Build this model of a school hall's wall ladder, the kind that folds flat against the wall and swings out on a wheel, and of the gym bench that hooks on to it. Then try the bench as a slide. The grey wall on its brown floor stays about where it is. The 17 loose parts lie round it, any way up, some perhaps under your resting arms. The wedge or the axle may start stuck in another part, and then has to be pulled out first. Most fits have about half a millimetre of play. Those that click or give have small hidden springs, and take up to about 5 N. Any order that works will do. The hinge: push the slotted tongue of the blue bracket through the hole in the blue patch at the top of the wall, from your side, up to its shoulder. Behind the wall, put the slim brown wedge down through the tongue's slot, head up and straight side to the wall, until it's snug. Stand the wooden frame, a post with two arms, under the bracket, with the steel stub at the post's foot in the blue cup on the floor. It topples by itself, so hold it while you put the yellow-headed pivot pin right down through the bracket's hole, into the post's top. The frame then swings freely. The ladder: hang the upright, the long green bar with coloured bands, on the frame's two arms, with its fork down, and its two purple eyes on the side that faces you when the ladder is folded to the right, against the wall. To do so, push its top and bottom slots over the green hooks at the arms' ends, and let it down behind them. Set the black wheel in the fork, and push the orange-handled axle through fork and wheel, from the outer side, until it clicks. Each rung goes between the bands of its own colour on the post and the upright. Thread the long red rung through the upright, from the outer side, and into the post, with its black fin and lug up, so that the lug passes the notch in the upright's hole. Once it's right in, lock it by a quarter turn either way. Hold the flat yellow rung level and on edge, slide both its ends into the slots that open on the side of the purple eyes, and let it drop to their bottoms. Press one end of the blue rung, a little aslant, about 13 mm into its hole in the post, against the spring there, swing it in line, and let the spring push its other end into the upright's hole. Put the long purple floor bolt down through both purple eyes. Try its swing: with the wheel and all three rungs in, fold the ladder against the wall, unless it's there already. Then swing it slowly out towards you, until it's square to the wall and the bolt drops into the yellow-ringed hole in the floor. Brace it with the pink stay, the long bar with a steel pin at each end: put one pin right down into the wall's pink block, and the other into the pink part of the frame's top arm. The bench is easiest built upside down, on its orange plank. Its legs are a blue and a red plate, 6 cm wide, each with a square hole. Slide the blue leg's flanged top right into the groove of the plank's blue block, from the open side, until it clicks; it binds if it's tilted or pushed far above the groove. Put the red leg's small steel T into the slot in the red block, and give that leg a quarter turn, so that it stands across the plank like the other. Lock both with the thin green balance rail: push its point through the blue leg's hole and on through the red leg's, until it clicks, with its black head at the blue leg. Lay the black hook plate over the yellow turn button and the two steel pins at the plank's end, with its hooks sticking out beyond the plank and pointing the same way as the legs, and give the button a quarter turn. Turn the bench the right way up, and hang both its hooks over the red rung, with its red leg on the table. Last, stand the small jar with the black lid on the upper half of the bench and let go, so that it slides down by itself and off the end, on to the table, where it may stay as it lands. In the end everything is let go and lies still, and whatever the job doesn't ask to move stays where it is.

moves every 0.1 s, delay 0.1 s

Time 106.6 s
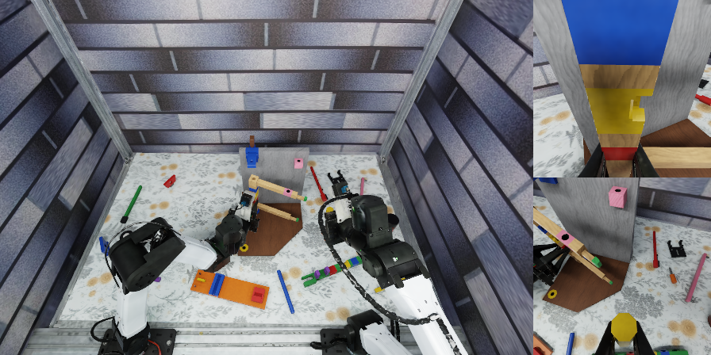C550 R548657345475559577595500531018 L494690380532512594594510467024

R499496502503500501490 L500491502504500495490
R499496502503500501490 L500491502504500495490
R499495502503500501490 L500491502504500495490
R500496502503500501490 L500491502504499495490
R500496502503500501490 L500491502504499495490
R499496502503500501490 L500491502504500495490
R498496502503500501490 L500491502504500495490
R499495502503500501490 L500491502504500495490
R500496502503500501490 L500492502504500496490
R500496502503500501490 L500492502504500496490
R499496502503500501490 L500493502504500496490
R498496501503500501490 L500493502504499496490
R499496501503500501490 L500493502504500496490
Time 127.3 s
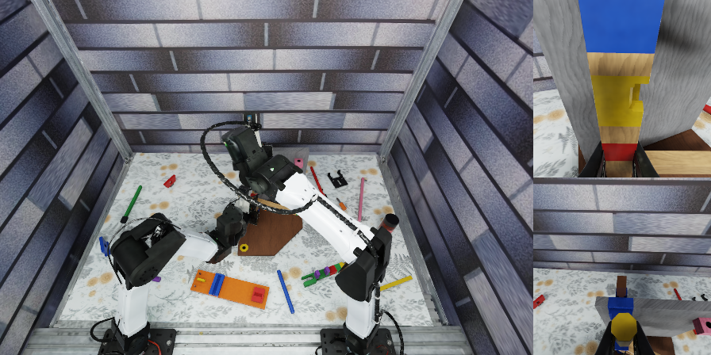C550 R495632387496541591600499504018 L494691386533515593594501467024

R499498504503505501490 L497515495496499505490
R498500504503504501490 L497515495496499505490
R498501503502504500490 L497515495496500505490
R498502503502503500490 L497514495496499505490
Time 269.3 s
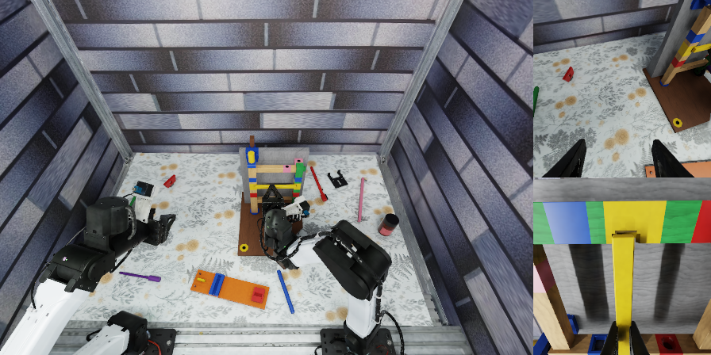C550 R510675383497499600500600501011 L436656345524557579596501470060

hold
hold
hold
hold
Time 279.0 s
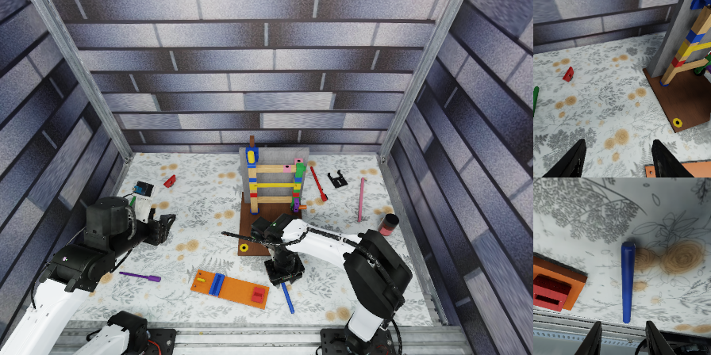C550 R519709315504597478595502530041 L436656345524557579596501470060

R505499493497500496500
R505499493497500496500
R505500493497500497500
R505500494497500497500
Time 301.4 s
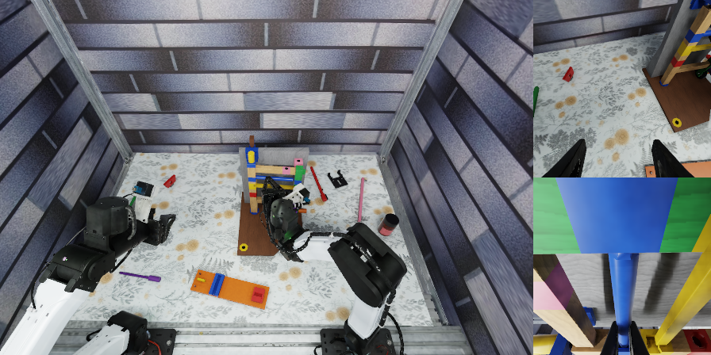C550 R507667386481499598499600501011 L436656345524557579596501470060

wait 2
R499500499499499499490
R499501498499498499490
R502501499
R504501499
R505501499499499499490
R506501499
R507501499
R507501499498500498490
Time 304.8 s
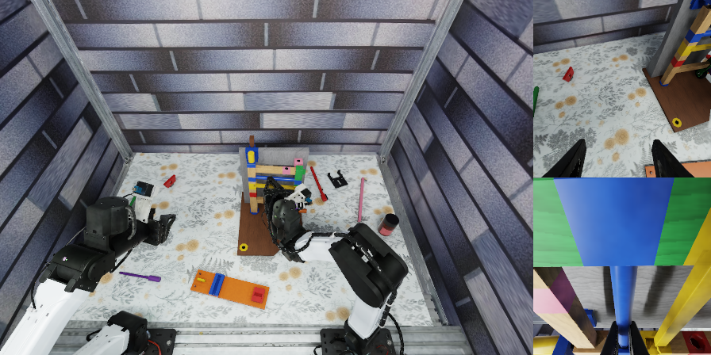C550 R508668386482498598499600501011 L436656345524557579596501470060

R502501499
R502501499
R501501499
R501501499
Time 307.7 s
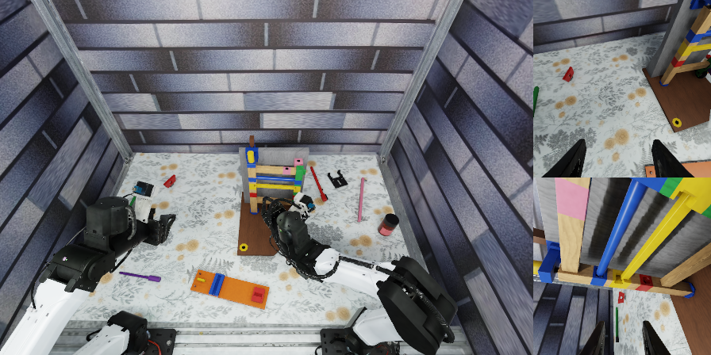C550 R507673364462528588548587493036 L436656345524557579596501470060

R542514491485485455500
R554510496484488458500
R559508497483488461500
R563506500482489464500
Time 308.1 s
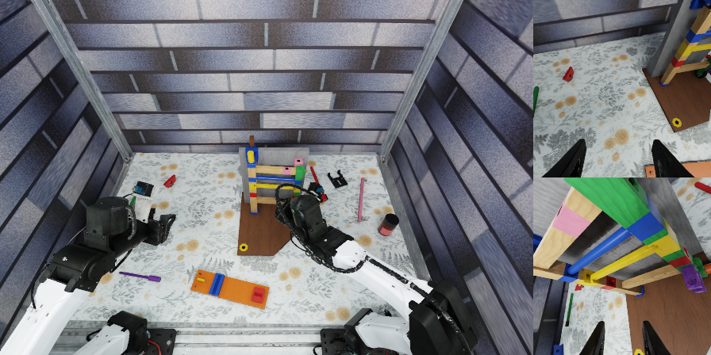C550 R523672366471551581578562489036 L436656345524557579596501470060

R564505502482489467500
R560504511483488470500
R557507520483487472500
R549518534483485475500
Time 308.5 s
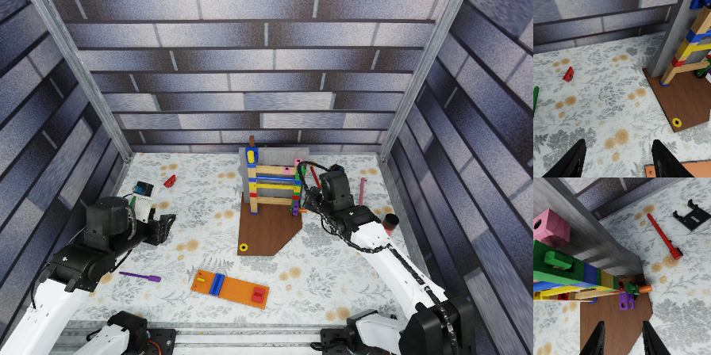C550 R546670373486568572593534486036 L436656345524557579596501470060

R542524543484484478500
R530533551486482482500
R522539554489481484500
R512544552491481487500
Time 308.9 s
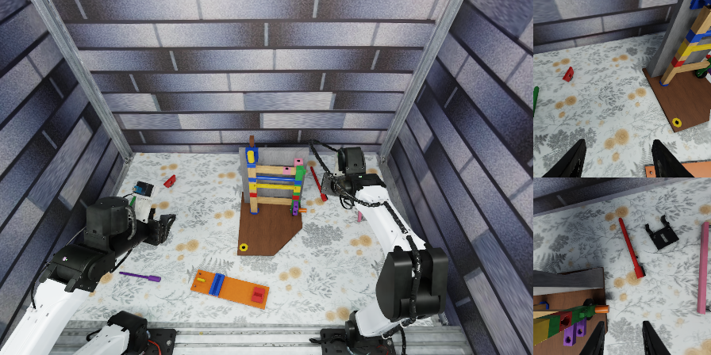C550 R560679389493580559599513494036 L436656345524557579596501470060

R507547549493481489500
R500544544495483491500
R498542541497485492500
R496537536499488494500
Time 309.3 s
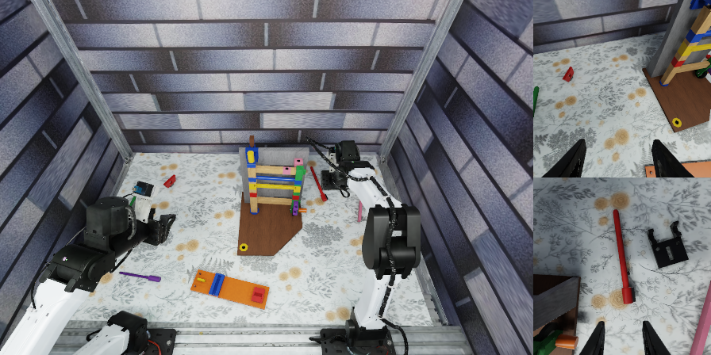C550 R562695402492586550599503510036 L436656345524557579596501470060

R495533532500490495500
R495528527500493497500
R494524523501495498500
R495517518501497499500
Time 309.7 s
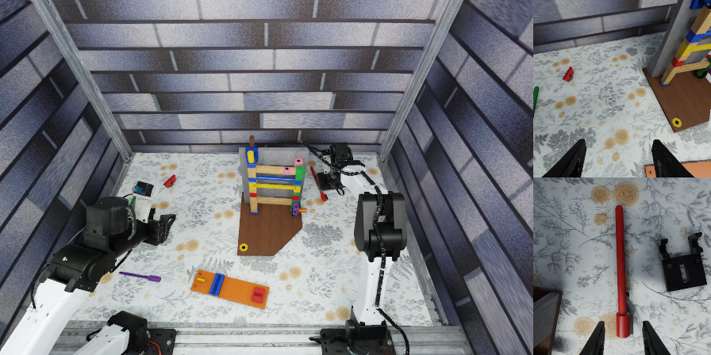C550 R562706410492588548598499518036 L436656345524557579596501470060

R496512513
R497508511
R497506510
R497506509
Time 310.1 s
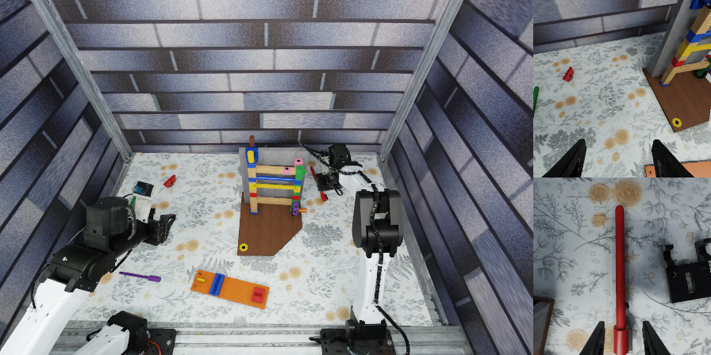C550 R561708411492587548598498519036 L436656345524557579596501470060

R497507508
R497506507
R497506507
R497505506
R497505506
R497505506
R497506506
R497506506
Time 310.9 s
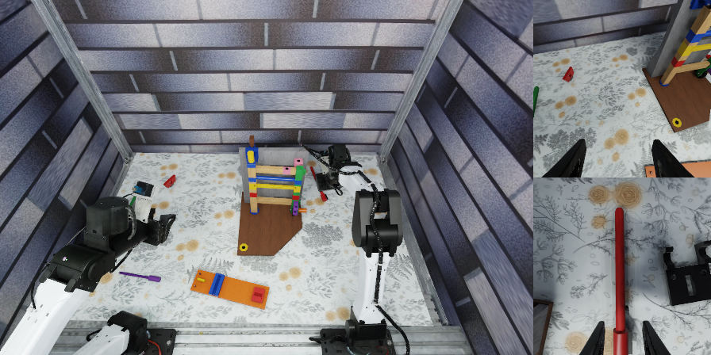C550 R561708412492587549598498519036 L436656345524557579596501470060

R497505505
R497504504
R497503504
R497503504
R497503503
R497503503
R497504503
R497504503
R497504503
R497504503
R497504503
R498503503
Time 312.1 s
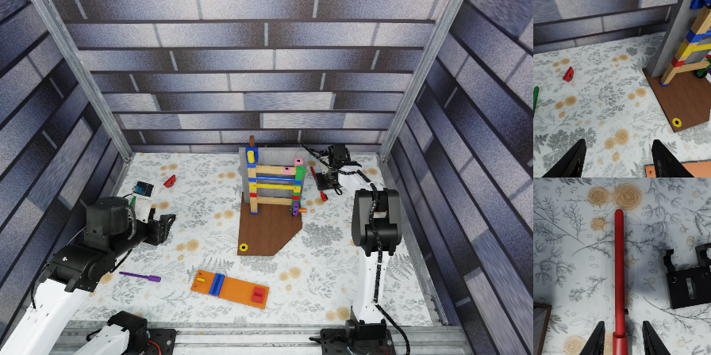C550 R561709412492587548598498519036 L436656345524557579596501470060

R498502503
R497502502
R498502502
R498503502
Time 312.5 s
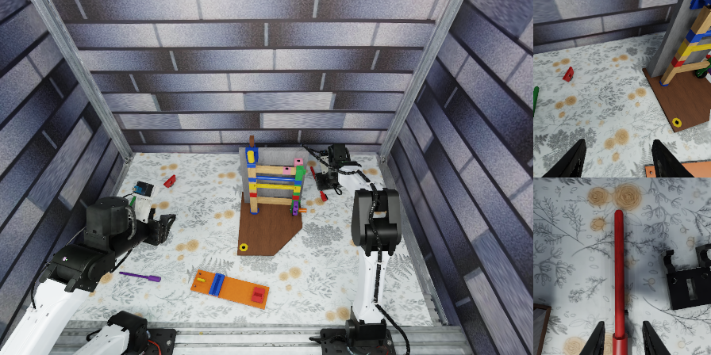C550 R561709413492587549598498519036 L436656345524557579596501470060

R498503502
R498503502
R496507505499500501490
R494512509499499501490
R493516510499499501494
R493518509
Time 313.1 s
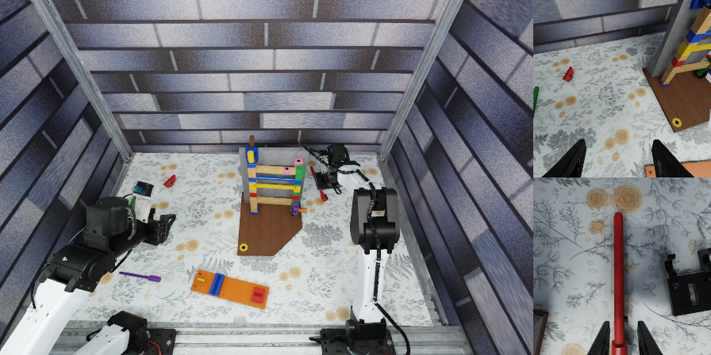C550 R561711415492587548598498519026 L436656345524557579596501470060

R493515508
R495509507
R495506507
R496505506
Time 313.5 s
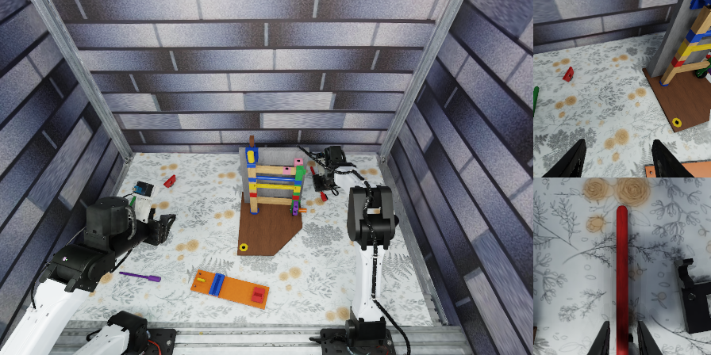C550 R560716416492588547598498520026 L436656345524557579596501470060

R496507506
R496508505
R496507504
R496505503
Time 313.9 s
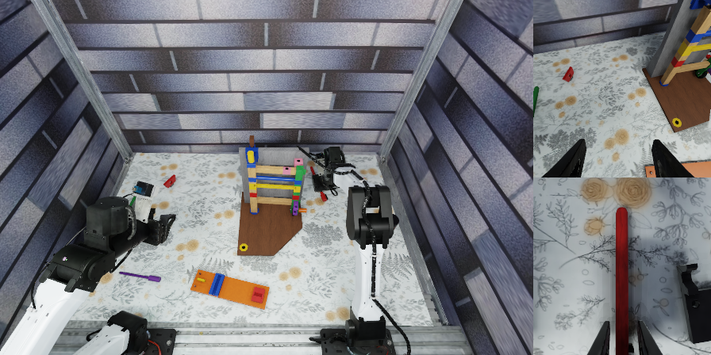C550 R560718417492588547598498520026 L436656345524557579596501470060

R496503503
R496503503
R497503503
R497504502
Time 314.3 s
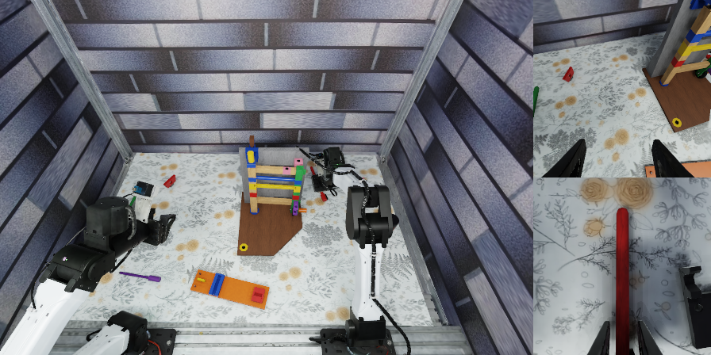C550 R560718418492587548598498520026 L436656345524557579596501470060

R497503502
R497502501
R497502501
R497502501
R497502501
R497502501
R497502501
R497502501
R497502501
R497502501
R498502501
R498501501
R498501500
R498501500
R498501500
R498501500
R498501500
R498501500
R498501500
R498501500
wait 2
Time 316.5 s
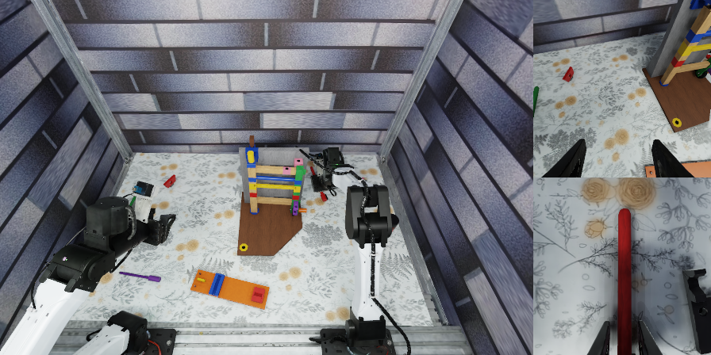C550 R559719418491587548598499520026 L436656345524557579596501470060

hold
R500501500499500500474
R500501500499500500474
R500501499499500500490
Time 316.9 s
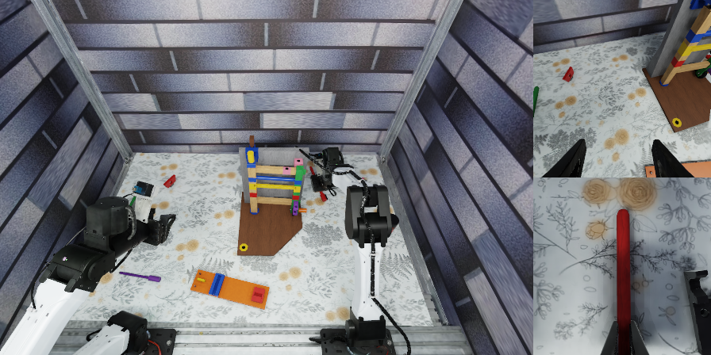C550 R559719419491587548598499520011 L436656345524557579596501470060

R500501498499500500490
R501501497499500500490
R501501497
R501501497
R501501497
R501501497
R501501497
R501501497
R501501497
R501501497
R501501497
R500501497
R500501497
R501501497
R501501497
R501501497
R500501497
R500501497
R500501497
R500501497
R501501498
R500501498
R501501498
R501501498
R500501498
R501501498
R501501498
R500496496498500500490
R500490494496500500490
R499475498500497500490
R498461503504494500490
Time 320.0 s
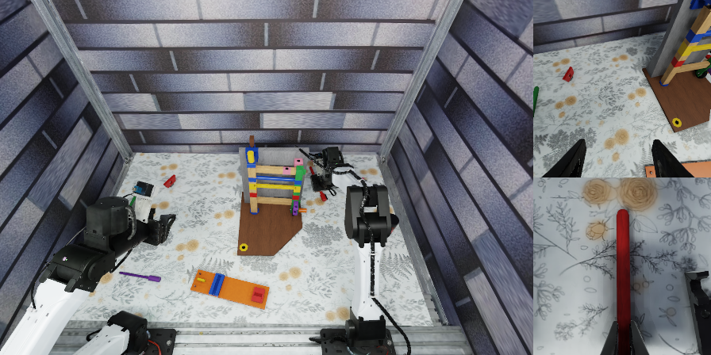C550 R559718418490588546598500520011 L436656345524557579596501470060

R502450507515485498490
R507439512525477496490
R513434510537470491490
R520435511546466487490
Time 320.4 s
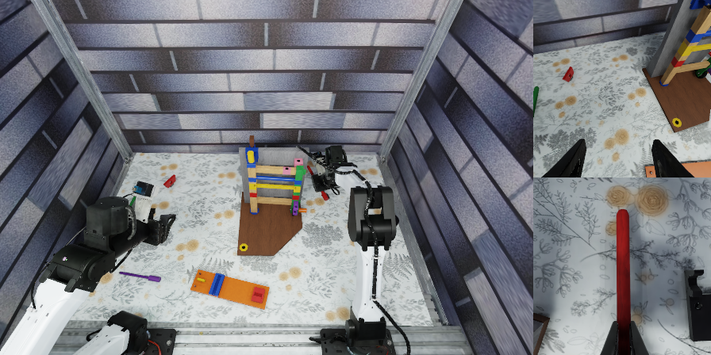C550 R559711415483583553593496537011 L436656345524557579596501470060

R521442505551464481490
R519443504554464476490
R516444497555465472490
R514442492557467469490
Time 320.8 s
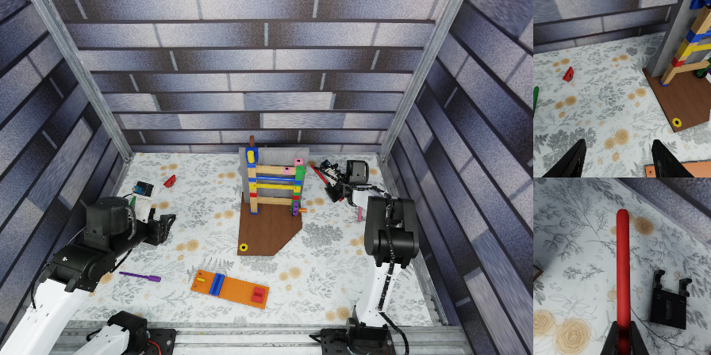C550 R568706408474564572575466557011 L436656345524557579596501470060

R512442485556470466490
R510443479556472464490
R505446474553476463490
R502448471550478464490
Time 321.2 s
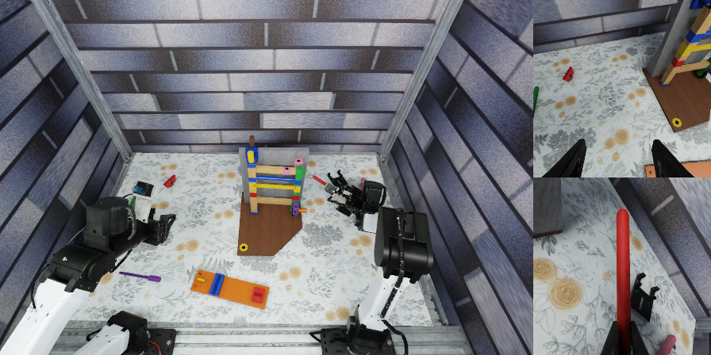C550 R572703397467541585545428552011 L436656345524557579596501470060

R495450472545482467490
R491451475542485469490
R486454480536488474490
R484458484532491478490
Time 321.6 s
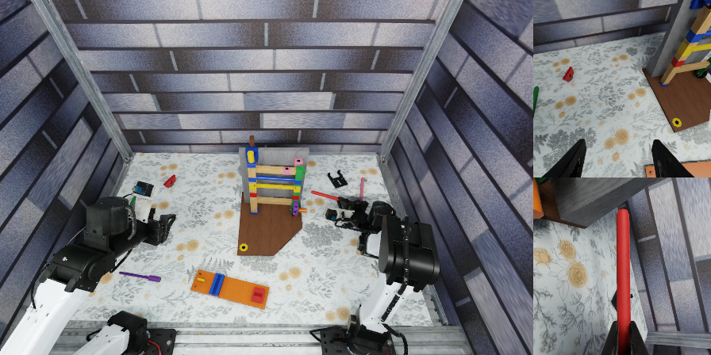C550 R570698386461524589517407532011 L436656345524557579596501470060

R483463490525494484490
R481468494521496488490
R482472499516497492490
R487475502513499494490
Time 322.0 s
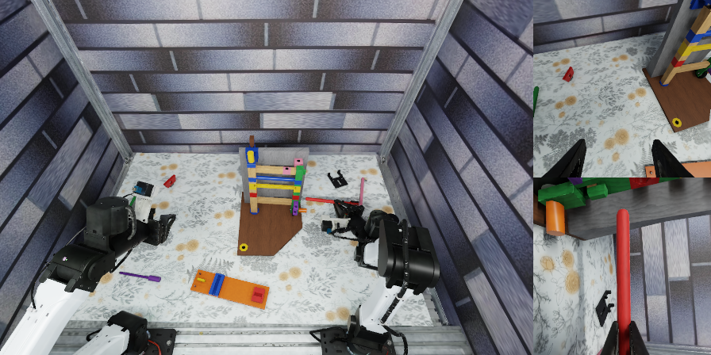C550 R564694382457516589505402520011 L436656345524557579596501470060

R495478504510501496490
R499479504509502496490
R501481504508502497490
R502483504508502497490
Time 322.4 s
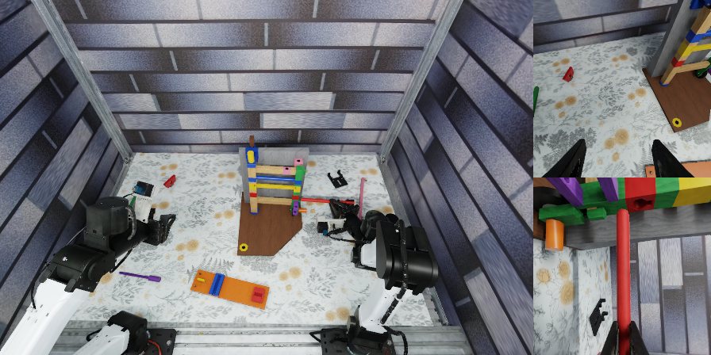C550 R561693382456514589503401517011 L436656345524557579596501470060

R502484504507502498490
R502484504507502498490
R502485504507502498490
R502485504507502498490
R502485504507502498490
R502486504506502498490
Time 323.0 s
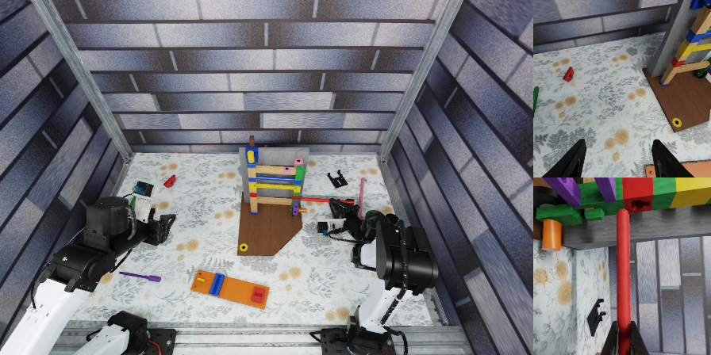C550 R561692382456513589502401516011 L436656345524557579596501470061

R502486504506502498490
R502487503506502498490
R502487503505502498490
R502488503505501498490
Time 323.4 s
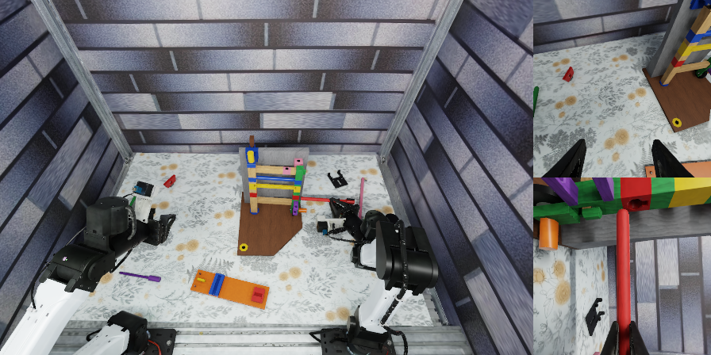C550 R561692382456512589502401515011 L436656345524557579596501470061

R502488503505501499490
R502489503504501499490
R502489503504502499490
R502489503504502499490
R502489503504501499490
R502489502504501499490
R502490502504501499490
R502490503504501499490
R502490503504502499490
R502489503504502499490
R502489503504501499490
R502490502504501499490
R502489502504501499490
R503489503504502499490
R503490503504502499490
R502490503504501499490
R502490502504501499490
R502490502504501499490
R503490503504502499490
R503490503504502499490
R503490503504502499490
R502490502504501499490
R502489502504501499490
R502490502504501499490
R502490502504501499490
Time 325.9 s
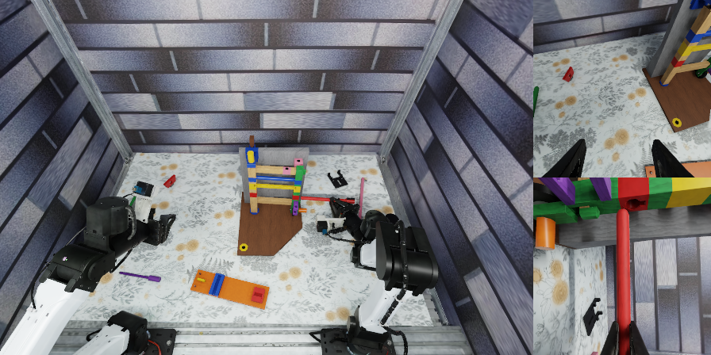C550 R561691382456512589502401514011 L436656345524557579596501470061

R502491502504501499490
R502492502503501499490
R502492502503501499490
R502492502503501499490
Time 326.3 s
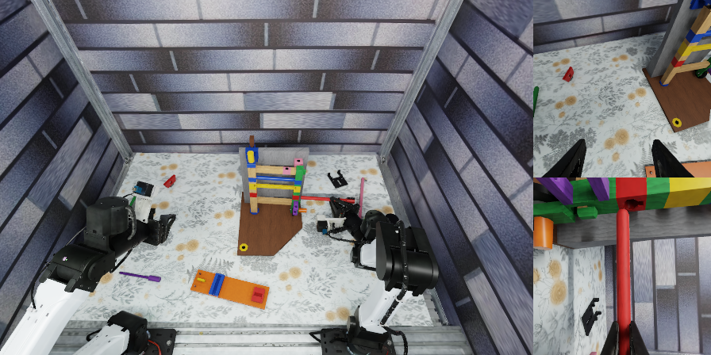C550 R561690382456511589502401513011 L436656345524557579596501470061

R502492502503501499490
R502492502503501499490
R502492502503501499490
R502493502503501499490
R501495502
R501497502
R501497502
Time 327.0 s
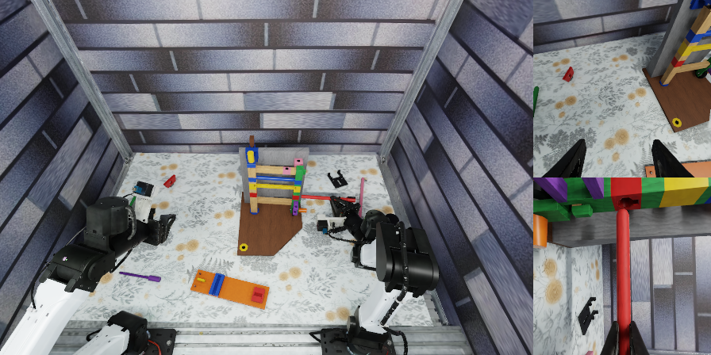C550 R562689382457510590501401512011 L436656345524557579596501470061

R500498501
R500498501
R500498501
R500498501
R500498501
R500498501
R500498501
R500498501
R499498502
R498497503
R497497503
R496497503
R496497503
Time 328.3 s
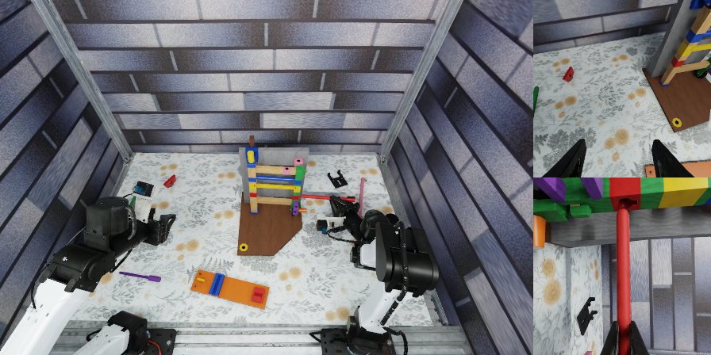C550 R561689382457510590501401511011 L436656345524557579596501470061

R497497503
R497497503
R497497503
R497497503
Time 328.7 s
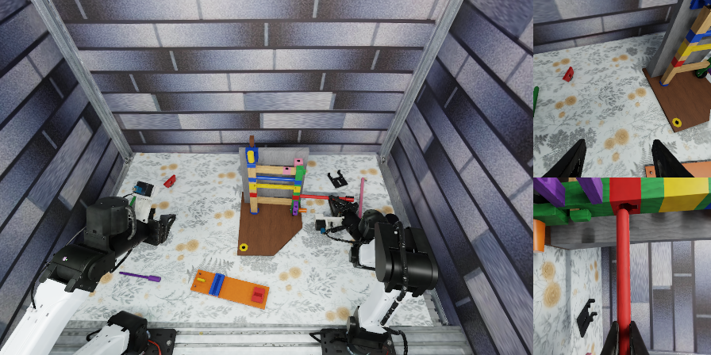C550 R560689383457510590501401511011 L436656345524557579596501470061

R497497503501499500490
R496497502
R495497502
R495497502
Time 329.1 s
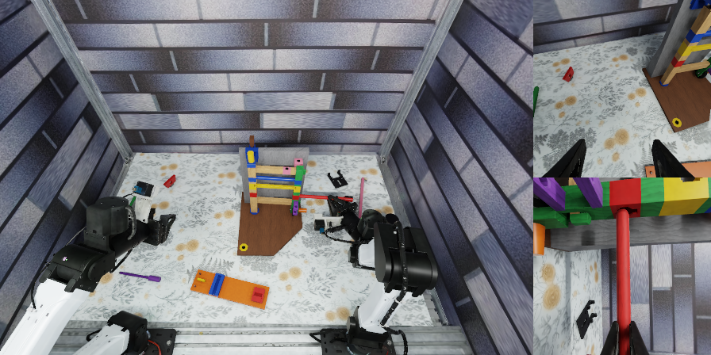C550 R559689383458510590500401511011 L436656345524557579596501470061

R495498502
R493498502
R492498501
R492499501
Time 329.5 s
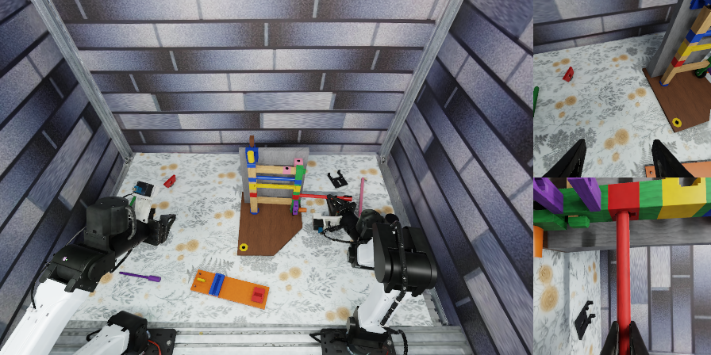C550 R558688383458509590500400510011 L436656345524557579596501470061

R493500501
R492500502
R492500502
R493500502
